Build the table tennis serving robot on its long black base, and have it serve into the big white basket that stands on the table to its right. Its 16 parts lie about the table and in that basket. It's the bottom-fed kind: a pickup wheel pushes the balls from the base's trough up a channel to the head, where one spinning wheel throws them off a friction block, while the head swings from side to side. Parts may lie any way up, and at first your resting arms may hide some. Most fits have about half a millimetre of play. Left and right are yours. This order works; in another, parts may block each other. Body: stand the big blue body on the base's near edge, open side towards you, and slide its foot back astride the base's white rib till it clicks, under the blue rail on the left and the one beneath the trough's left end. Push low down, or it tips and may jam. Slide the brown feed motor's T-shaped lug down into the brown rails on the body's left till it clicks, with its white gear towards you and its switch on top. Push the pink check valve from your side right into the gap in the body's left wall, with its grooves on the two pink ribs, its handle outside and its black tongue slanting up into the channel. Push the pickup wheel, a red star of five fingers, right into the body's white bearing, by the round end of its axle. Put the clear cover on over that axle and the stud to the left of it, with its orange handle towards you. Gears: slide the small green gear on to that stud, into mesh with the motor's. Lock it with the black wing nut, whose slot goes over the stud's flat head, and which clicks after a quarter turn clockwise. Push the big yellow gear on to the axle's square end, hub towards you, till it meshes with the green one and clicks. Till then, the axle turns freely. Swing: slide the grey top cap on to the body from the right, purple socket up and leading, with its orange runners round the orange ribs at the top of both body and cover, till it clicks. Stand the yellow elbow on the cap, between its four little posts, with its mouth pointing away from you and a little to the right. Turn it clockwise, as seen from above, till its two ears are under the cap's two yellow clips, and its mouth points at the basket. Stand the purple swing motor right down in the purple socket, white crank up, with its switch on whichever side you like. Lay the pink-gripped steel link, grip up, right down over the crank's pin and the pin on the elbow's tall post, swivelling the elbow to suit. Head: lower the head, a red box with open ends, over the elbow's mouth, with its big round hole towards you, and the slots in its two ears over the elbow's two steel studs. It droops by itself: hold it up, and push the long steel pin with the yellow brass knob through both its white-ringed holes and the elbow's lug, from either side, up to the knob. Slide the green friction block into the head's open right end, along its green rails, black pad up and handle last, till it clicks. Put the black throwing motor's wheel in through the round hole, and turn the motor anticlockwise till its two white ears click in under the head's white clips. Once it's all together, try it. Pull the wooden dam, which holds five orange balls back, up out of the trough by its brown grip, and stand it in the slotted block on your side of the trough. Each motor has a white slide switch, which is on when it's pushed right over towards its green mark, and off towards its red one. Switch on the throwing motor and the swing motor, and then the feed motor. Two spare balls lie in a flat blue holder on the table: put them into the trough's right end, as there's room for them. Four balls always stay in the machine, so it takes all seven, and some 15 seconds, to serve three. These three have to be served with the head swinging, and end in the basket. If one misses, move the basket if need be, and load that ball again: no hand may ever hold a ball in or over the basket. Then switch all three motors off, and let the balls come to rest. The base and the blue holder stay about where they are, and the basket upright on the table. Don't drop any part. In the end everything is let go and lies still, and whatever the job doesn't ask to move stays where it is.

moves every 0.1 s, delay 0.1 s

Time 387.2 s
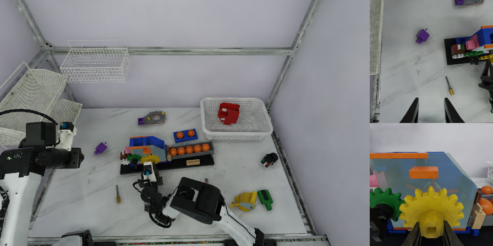C550 R460701361484497599599497516028 L405661342498586550600501503031

R500499503
R500499504
R500499503
hold
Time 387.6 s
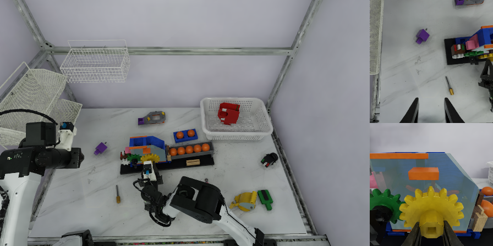C550 R460701362483496599599497516028 L405661342498586550600501503031

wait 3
R500499501
R500499502
R500499503
R500499504
R500499504
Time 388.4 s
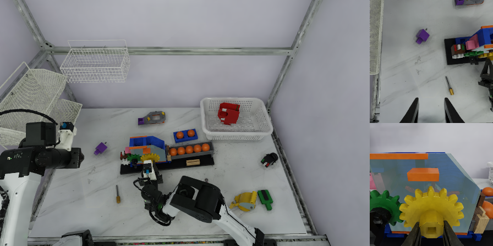C550 R460701363483496599599497517028 L405661342498586550600501503031

R499499504
R500499503
R500499503
R500499503
R500499503
R500499503
R500499503
R500499503
R500500502
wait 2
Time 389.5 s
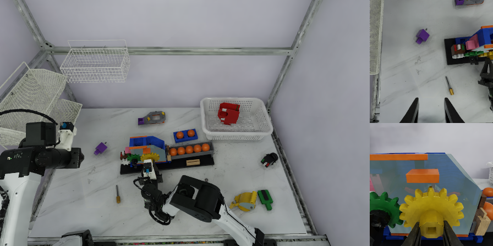C550 R460700363484496599599498516027 L405661342498586550600501503031

hold
R500500503499500500490
R499500505499501501490
R499499506
R499500504
hold
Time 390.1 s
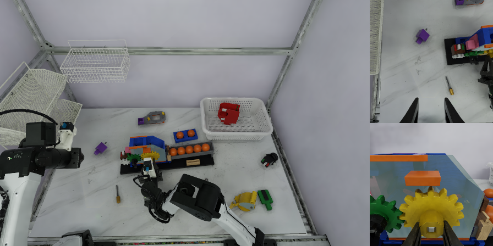C550 R460700365484496599599497516028 L405661342498586550600501503031

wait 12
R500500500
R500499499500500500490
R500499499500500500515
R500499499500500500515
R500500499500500500513
R501501497
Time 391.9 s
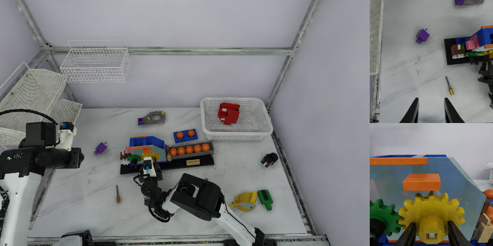C550 R460700366484496599599498516041 L405661342498586550600501503031

R500502495
R500502495
R500502495
R500502495
R500502495
R500502495
R501502497
R502502498
R502502497
R502502498
R501502498
R501502497
R501501497
R501501498
R501501497
R501502497
R501502497
R501502497
R501502497
R501502497
R501501498
R501501498
R501502499
